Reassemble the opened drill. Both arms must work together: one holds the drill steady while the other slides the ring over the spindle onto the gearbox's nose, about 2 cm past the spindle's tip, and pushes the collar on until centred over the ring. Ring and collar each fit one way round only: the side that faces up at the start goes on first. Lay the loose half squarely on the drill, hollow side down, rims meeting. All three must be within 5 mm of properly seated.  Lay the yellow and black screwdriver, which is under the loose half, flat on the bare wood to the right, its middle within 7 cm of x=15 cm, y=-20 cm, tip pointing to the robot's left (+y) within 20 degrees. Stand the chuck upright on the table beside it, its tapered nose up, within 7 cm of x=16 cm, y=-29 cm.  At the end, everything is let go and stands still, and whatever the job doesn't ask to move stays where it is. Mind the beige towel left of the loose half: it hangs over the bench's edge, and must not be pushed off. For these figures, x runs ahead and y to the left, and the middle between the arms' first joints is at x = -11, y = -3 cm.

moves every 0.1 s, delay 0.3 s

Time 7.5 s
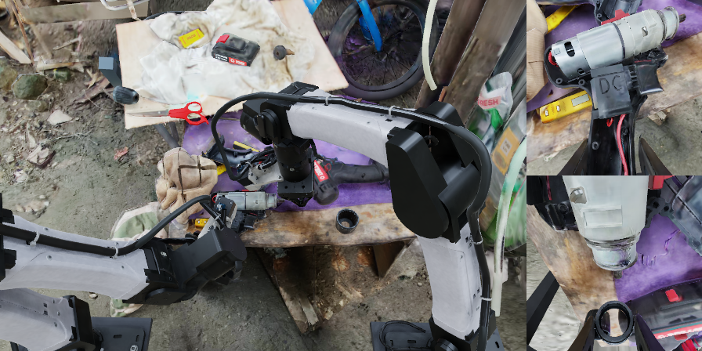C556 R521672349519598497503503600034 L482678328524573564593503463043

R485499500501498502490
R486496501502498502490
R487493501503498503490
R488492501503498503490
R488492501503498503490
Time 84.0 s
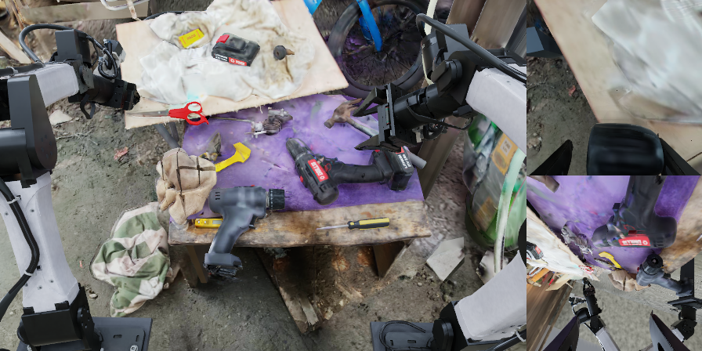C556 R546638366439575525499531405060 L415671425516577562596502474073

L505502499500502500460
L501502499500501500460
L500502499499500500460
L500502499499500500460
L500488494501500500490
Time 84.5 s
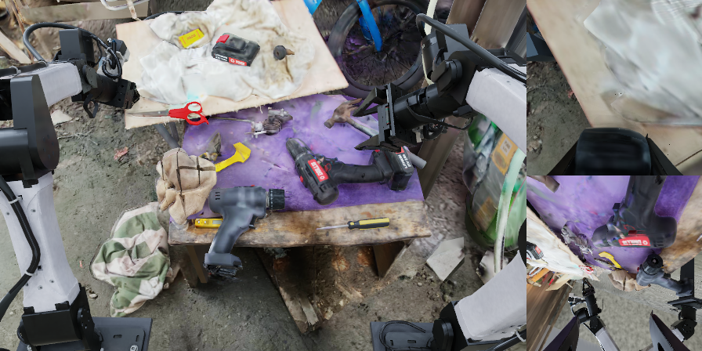C556 R546638366439575525499531405060 L417671425516577562596503471054

L500474488
L516464484502500496490
L531453482503500493490
L552451486504501487490
L567454489504501482490
L573463487502501478490
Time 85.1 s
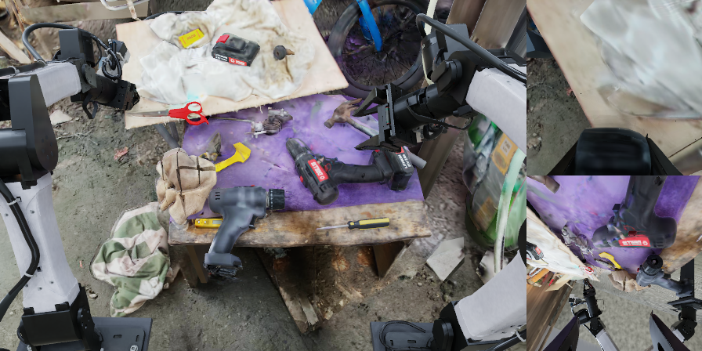C556 R546638366439575525499531405060 L420669422518578560596501471054

L574470485500500476490
L572470483498500476490
L572468481498500475490
L571465479498501475490
L571465475497501475490
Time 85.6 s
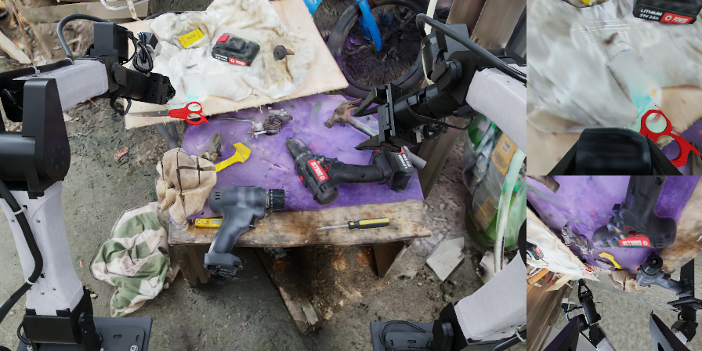C556 R546638366439575525499531405060 L448663419534573559593482468054

L569466472495502475490
L569468469493502475490
L567469466492503475490
L566470464491503476490
L564470461490504476490
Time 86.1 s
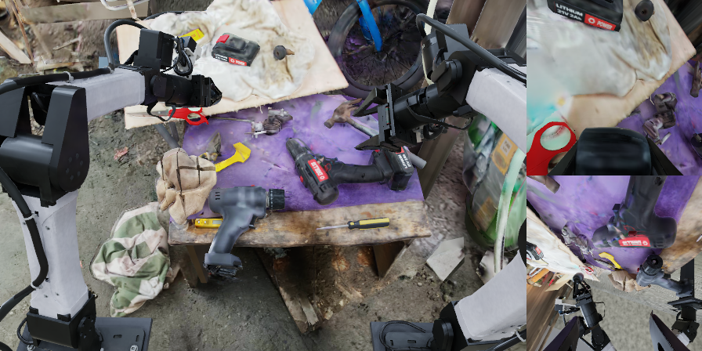C556 R546638366439575525499531405060 L477660411554566553584458467054

L563470459490504476490
L561470456488505477490
L560471454487506478490
L558472452486506478490
L556475451485507479490
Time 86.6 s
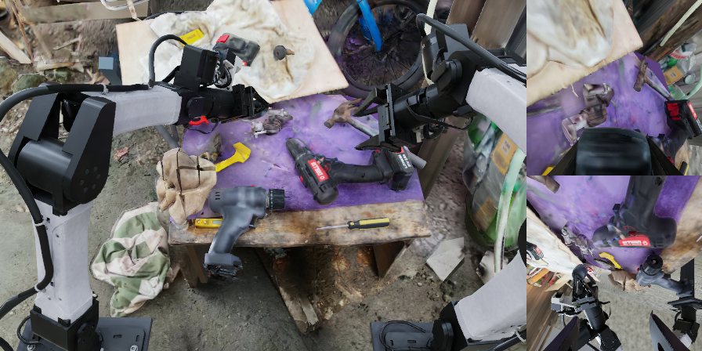C556 R546638366439575525499531405060 L504658398571556542569435469054

L553480447483507481490
L551483446482508482490
L544488450482507484490
L537492455482507486490
L519498471485504492490
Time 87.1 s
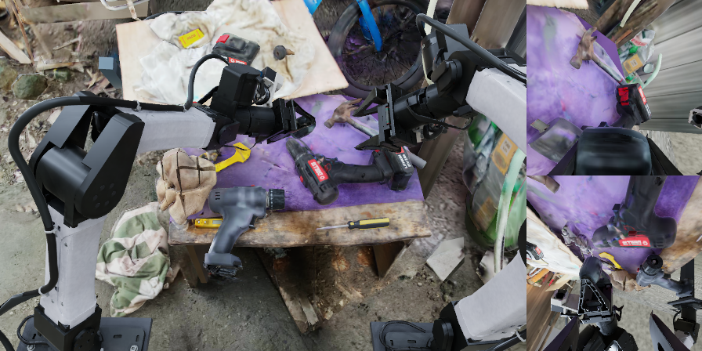C556 R546638366439575525499531405061 L529653381586542528549417473054

L505503483488502496490
L497504491492501499490
L496503493495501499490
L496502494496501499490
L496502494496501499490
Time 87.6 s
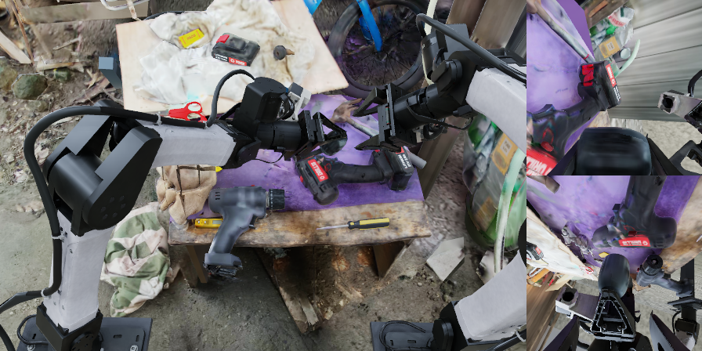C556 R546638366439575525499531405061 L539651371591535520539410482054

L497500495497501499490
L498496497
L499495499
L500494500
L500494500
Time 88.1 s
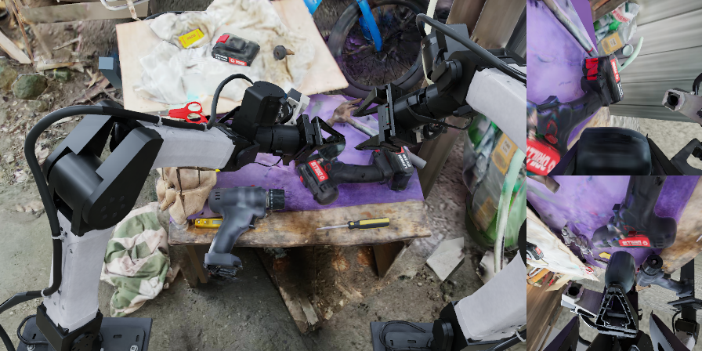C556 R546638366439575525499531405061 L539653369592536517539409485054

L500494500
L499495500
L499495500
L500494500
L500494500
L500494501
R500510502498498500500 L500494501
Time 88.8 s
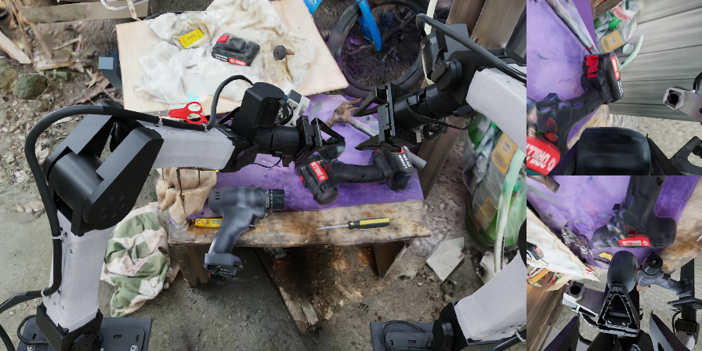C556 R546638366439575525499531405061 L539653369592536517539409486054

R501520505496497500500 L500494501
R493528506495496500500 L500495501
R485532505494494500500 L500497501
R479530501494494501500
R475530499494493501500
R476526497494494500500
R479524495494495500500
R482520495495497500500
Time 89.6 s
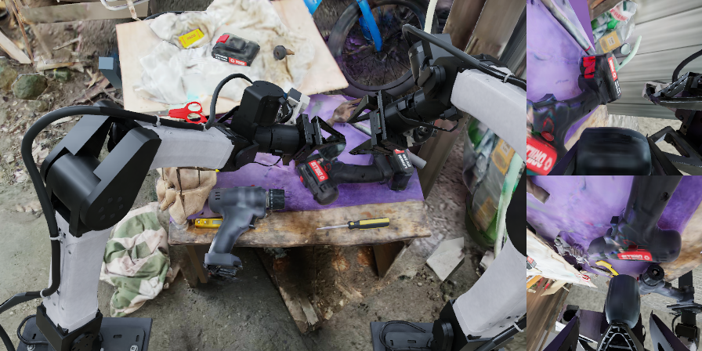C556 R543647369439577520503527404061 L539652369592536517538409485054

R485519495495497500500
R489516495495498500500
R492513496495498500500
R493510496496498500500
R493508496497498500500
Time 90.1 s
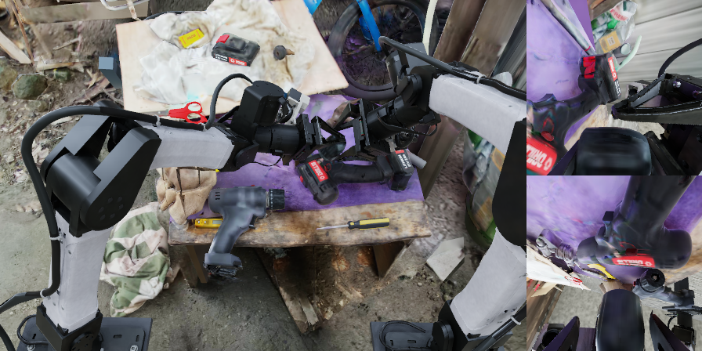C556 R538653369438577515506524403061 L539652369592536517538409485054

R493507496497498500500
R493507496497498500500
R495506497498499500460
R497503498499499500460
R499501498499500500460
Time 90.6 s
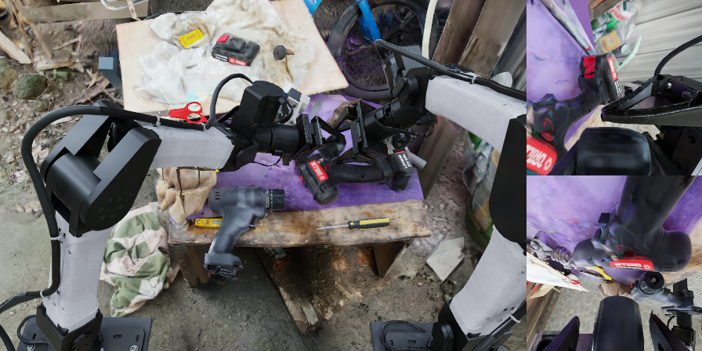C556 R537654369438578513507522403061 L539652369592536517538409485054

R499501499499500500460
R499501499500500500460
L501499500500500500521
L500499500500500500521
L500499500500500500517
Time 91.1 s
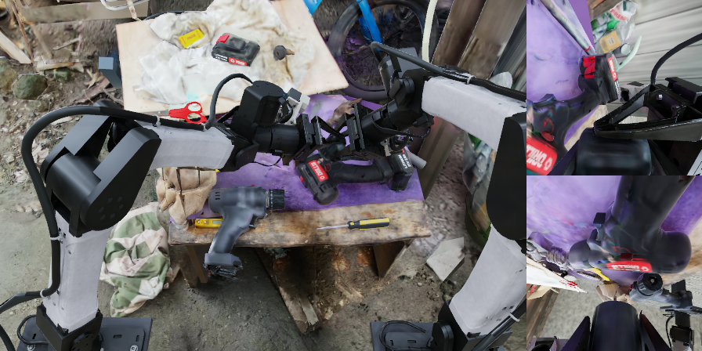C556 R537655369438578512507521403041 L539652369592536517538409485054

R501498501
R501497502
R501497502
R501497502 L490498498
R501497501 L479493496500499500500
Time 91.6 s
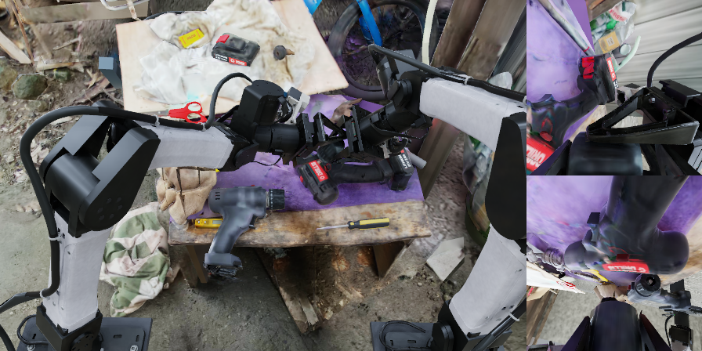C556 R536656368438578511508520402041 L539651369592535517538409484074

R501497501 L468491494500498501500
R502498501 L461491492499497501500
R519498495499505497490 L463492491
R536499488498509494490 L466494489498499501500
R554498480496514491490 L476507490497499502500
R564496478497517489490 L485518492495500503500
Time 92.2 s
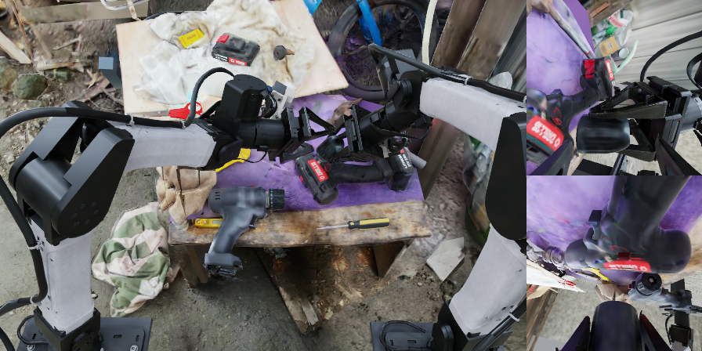C556 R537656368439578511507520402041 L529643368592533521537409483074

R565502475497519487490 L492523493495500503500
R564511472496520486490 L493523495495500503500
R560522468495520485490 L493522495495500503500
R557529467493521485490 L494521496495500503500
R547531471494519486490 L495517497496500503500
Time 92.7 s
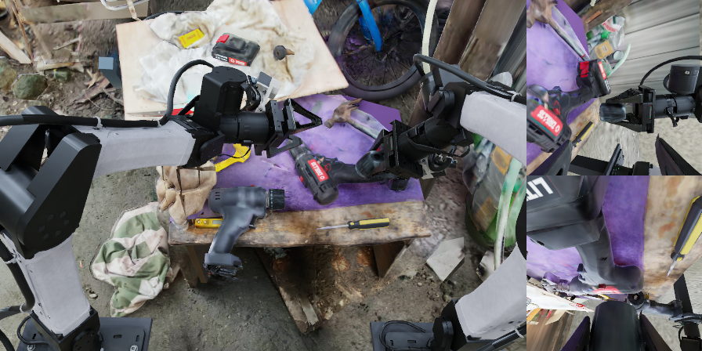C556 R560659357453587517487512402041 L524640367592532522536408482074

R540529475495517487490 L497512499497500502500
R525517484497511491490 L498510499
R515506493499507495490 L499508499
R508498500501503497490 L500507500
R505497501 L500506500
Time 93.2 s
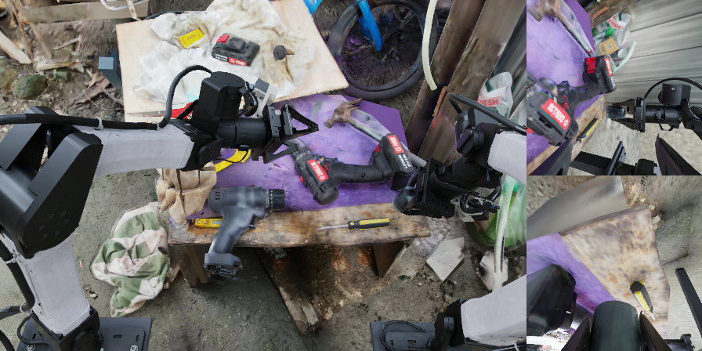C556 R577672344472594517466506406041 L523643366592534521538409485074

R504497500 L500505500
R504497500 L500505501
R503498500 L500505501
R502499500 L500504500
hold
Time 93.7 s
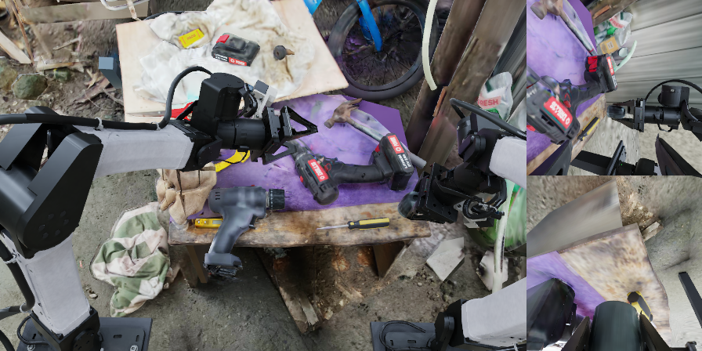C556 R578671344473595518464508407041 L523644366592535520538409485074

hold
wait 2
R502509499497500501490
R504518498495501501490
R504525497493500502490
R503528495492500502490
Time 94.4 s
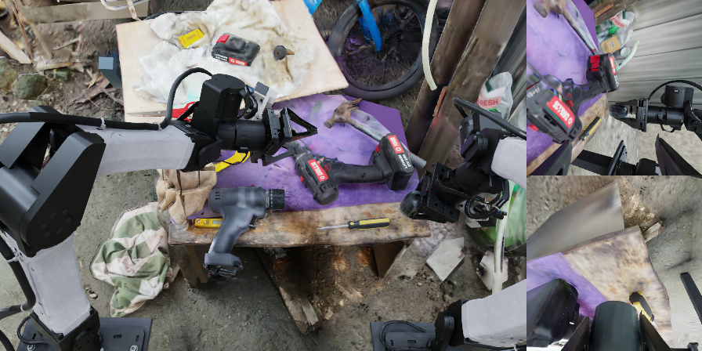C556 R579671344474595518463508407041 L523645366591536520539409486074

R502524496495499501490
R500520497497498501490
R499514497498498500490
R499510497497498500490
R499508497498498500490
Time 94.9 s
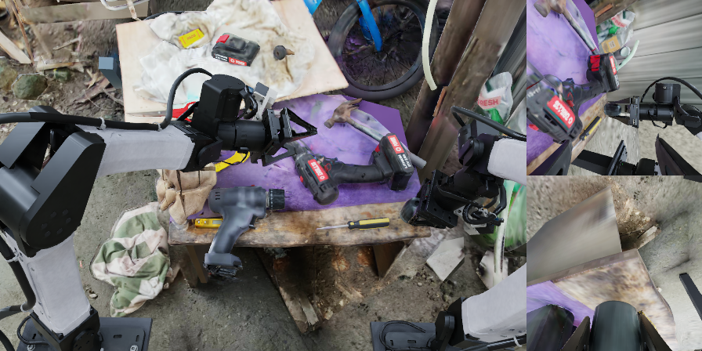C556 R581679344474595514461503408041 L523645366591536520539409486074

R499507498
R498507498
R498506498
R499505498498498501521
R499503499499498501521
R499502500500499500518
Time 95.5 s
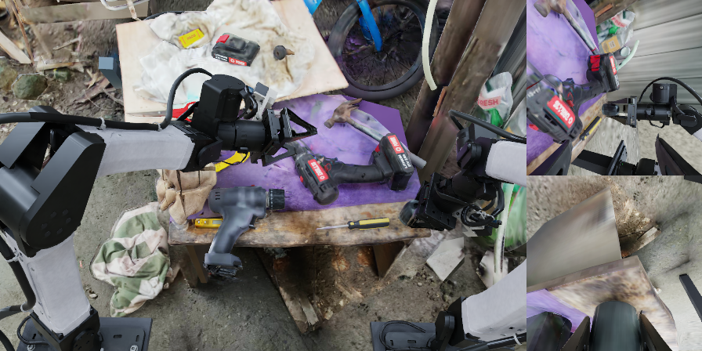C556 R581680343473596513461502408041 L523645366591536520539409486074

hold
hold
hold
R503488498503501499500
R507476497508503498500
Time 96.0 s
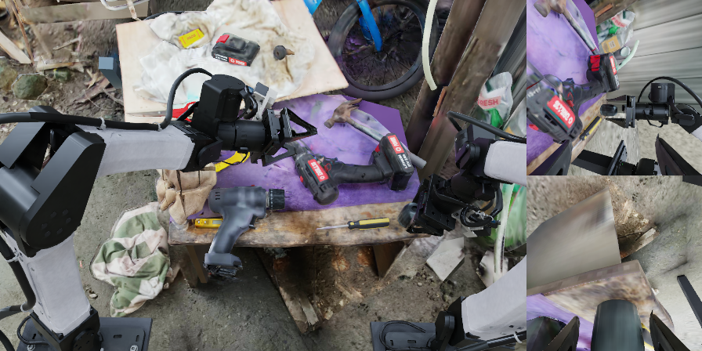C556 R581681343473596512463501407061 L523645366591536520539409486074

R511463497513504497500
R514456498515504497500
R513459497514504497500
R512463497513503497500
R507475498509502498500
R503487499505501499500
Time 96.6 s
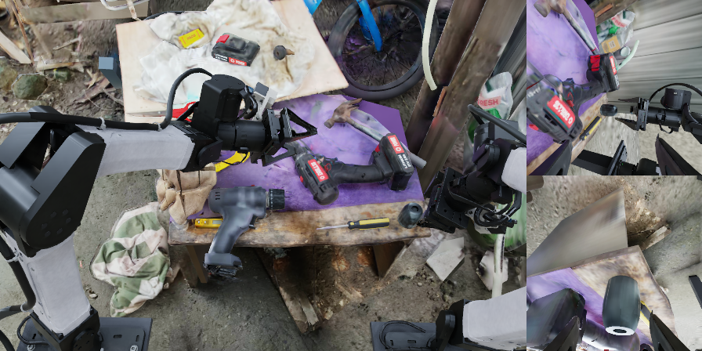C556 R585669342478594526458515410061 L523645366591536520539409486074

R500494499
R500496499
R500496499
R500496499
R500496499
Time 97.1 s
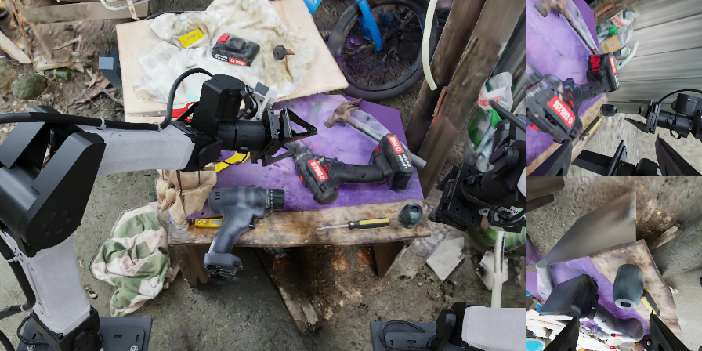C556 R587664342480592533457522412061 L523645366591536520539409486074

R500497499
hold
hold
hold
hold
hold
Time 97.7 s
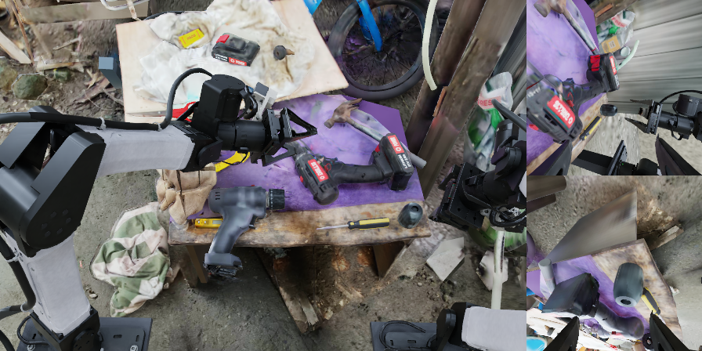C556 R587663341481592534457523413061 L523645366591536520539409486074

hold
hold
hold
hold
hold
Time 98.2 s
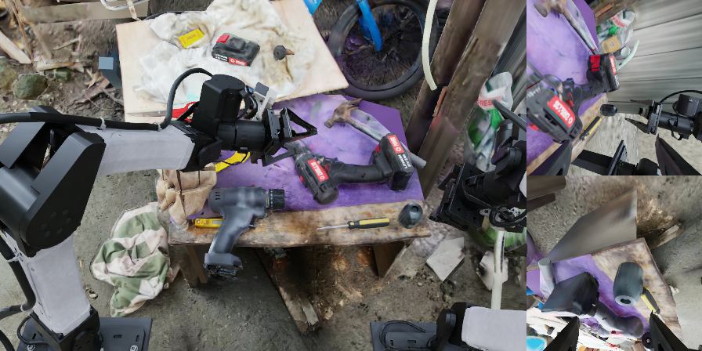C556 R587663341480592534457523413061 L523645366591536520539409486074

hold
hold
hold
hold
hold
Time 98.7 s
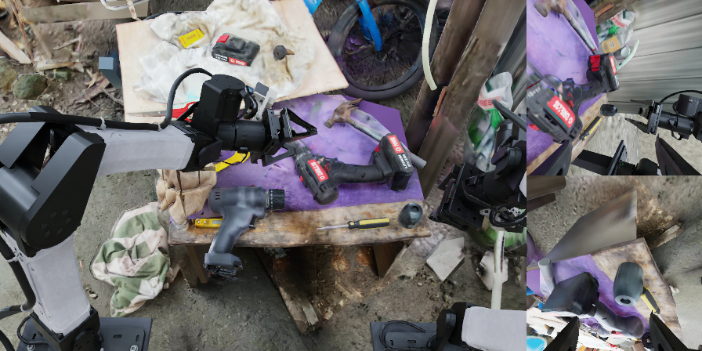C556 R587663341480592534457523413061 L523645366591536520539409486074

done
